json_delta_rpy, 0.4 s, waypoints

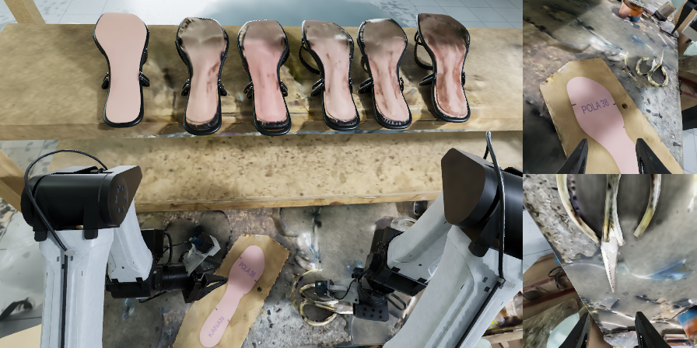R 174 -309 98, -4 -16 -99, 97 -26 0, 44. L 274 25 95, 13 -85 -51, -90 -32 30, 46. Camera 62 -7 815, 56 -12 -82, -11 -99 7

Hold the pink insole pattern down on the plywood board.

{"done": true}
